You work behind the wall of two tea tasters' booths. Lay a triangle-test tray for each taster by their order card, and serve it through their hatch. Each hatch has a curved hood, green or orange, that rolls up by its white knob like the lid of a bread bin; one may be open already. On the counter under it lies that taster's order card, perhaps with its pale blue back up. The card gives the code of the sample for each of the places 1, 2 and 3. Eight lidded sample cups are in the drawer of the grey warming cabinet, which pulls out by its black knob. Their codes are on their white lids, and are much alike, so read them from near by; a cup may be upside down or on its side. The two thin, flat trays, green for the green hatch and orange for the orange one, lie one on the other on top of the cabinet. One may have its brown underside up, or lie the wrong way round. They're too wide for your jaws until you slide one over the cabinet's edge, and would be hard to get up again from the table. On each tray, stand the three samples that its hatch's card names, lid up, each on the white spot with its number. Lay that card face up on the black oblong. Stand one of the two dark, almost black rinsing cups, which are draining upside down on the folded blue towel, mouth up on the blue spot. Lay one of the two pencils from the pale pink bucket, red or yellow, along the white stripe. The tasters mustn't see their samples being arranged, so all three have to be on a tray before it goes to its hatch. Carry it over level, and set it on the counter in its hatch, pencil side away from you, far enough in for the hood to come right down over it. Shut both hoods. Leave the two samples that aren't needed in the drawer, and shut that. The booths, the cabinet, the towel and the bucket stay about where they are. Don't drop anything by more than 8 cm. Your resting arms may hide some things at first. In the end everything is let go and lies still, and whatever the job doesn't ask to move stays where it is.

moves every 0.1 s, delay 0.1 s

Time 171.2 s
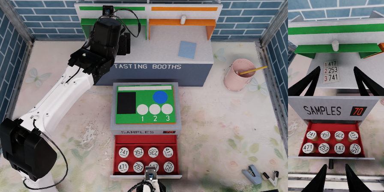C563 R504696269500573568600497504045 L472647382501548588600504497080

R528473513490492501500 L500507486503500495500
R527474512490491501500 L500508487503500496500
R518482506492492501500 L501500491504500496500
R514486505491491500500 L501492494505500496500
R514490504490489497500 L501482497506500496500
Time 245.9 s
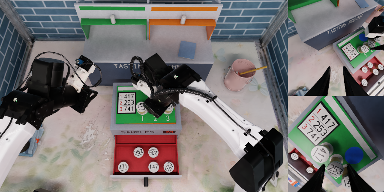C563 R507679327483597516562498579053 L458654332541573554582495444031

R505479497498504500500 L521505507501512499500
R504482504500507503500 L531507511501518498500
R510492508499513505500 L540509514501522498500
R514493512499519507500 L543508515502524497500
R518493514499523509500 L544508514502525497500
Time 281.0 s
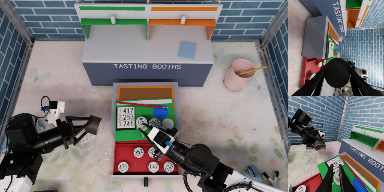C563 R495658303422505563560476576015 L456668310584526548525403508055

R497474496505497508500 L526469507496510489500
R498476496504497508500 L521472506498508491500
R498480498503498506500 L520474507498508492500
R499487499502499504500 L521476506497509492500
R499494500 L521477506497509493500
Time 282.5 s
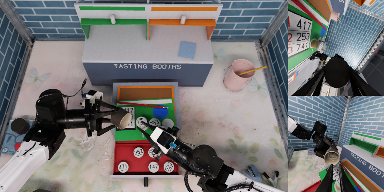C563 R494650301420495560559477577015 L480659311599512512507407536055

R500502501 L508486506502502497500
R500502500 L507488506503502498500
L505489506504501499500
L504489506504500499500
L503488505505500499500
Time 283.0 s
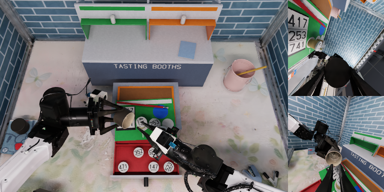C563 R494651301420496560559477577015 L482659312599511508507408539055

L503489505505500499500
L502489505505500499500
L502489505505500499500
L502491505504500499500
L501495503503500500500
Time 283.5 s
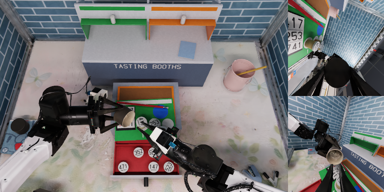C563 R494651301420496560559477577015 L482657312599510508506407536055

L501499502
hold
hold
hold
hold
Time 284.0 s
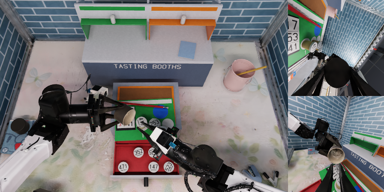C563 R494651301420496560559477577015 L483656313599509508506406534055

R500500501500500500540
R500500501500500500540
R500500501500500500540
R500500501500500500522
R500500500500500500512
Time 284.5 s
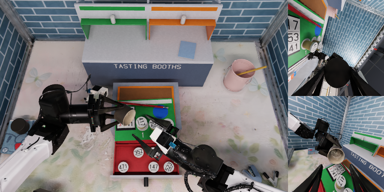C563 R494651301420496560559477577069 L483656313599510508506406535055

hold
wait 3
R497499503
R493497505501501501500
R486498510
R483501512
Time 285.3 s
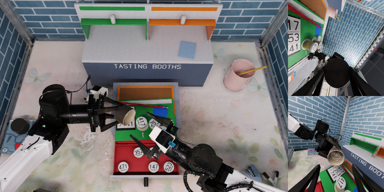C563 R493650302420496560559477577075 L483656313599510508506406535055

R484500512
R490496508
R492495507
R493497507
R492499507
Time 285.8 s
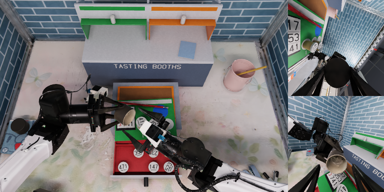C563 R487651306420497560559477577075 L483656313599510508506406535055

R492500507
R492499506
R494499506501501500500
R495500505
R496501505
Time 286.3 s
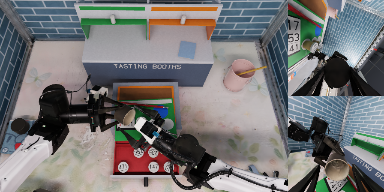C563 R484651308420496560559477577075 L483656313599510508506406535055

R497504504
R498505503
R499503502
R499503502
R500503503
R500502502
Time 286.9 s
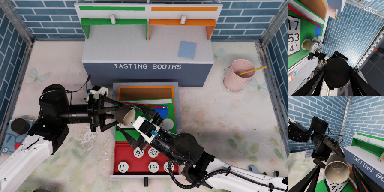C563 R484651308420497560559477577075 L483656313599510508506406535055

hold
hold
hold
hold
hold
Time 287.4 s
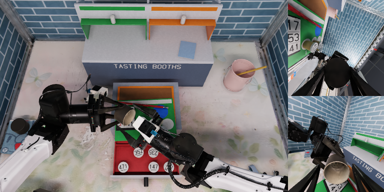C563 R484651309420496560560477577075 L483656313599510508506406535055

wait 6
R500501500500500500495
R500501500500500500495
R500501500500500500490
R500501500500500500490
R500500500500500500490
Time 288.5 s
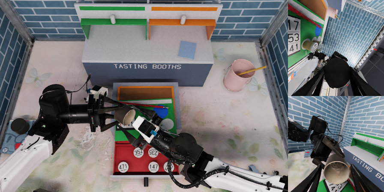C563 R483651309420496560560476577066 L483656313599510509506406535055

R500501500500500500490
R500501500500500500490
R500501499500500500490
R500501499500499500490
R500501499500499499495
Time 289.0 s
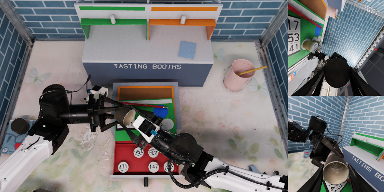C563 R484651309421496561560477576055 L483656313599510508507406535055

R499501499500499499495
R499501498500499500495
R499501499500499500505
hold
hold
R499501498
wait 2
L500500500500499500517
L500500500500499500517
